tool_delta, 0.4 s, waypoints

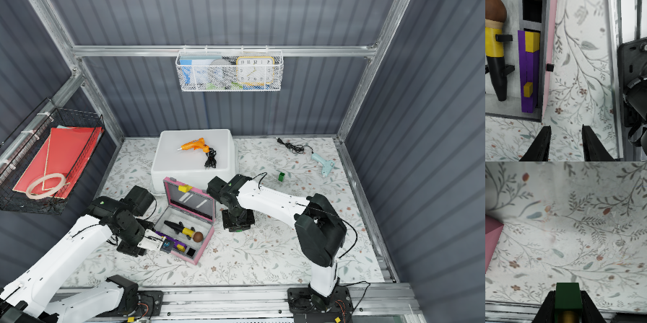R -19 774 338, 1 100 -2, 99 -1 16, 21. L -313 737 263, 1 100 2, -26 2 -96, 30. Camera 867, -1 77 64, 100 1 0

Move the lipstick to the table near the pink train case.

R455474524501501515493 L500500500500500500501
